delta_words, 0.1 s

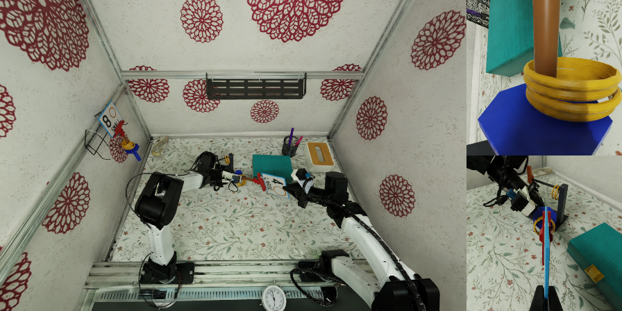R 214 675 393, -77 39 51, 56 1 83, 2. L -11 805 539, 67 62 41, -13 64 -76, 19. Camera 885, 0 77 64, 100 0 0

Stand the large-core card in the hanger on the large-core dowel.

R left 4 down 5 away 4 tipnear 1 close 2 L right 0 tipaway 0 close 19
